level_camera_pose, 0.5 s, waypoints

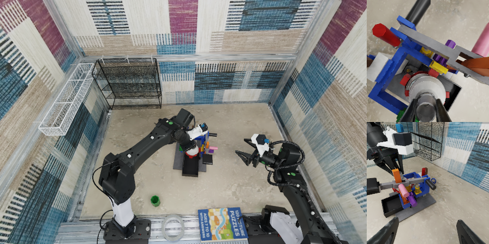R 250 691 399, -74 21 63, 65 1 76, 73. L 31 740 440, 43 88 20, 41 1 -91, 24. Camera 915, -2 79 62, 100 2 0
R563673350426521563565501576073 L508685360543588520541501409024

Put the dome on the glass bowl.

R562673350426521563565501576073 L507683362544586524543503410000
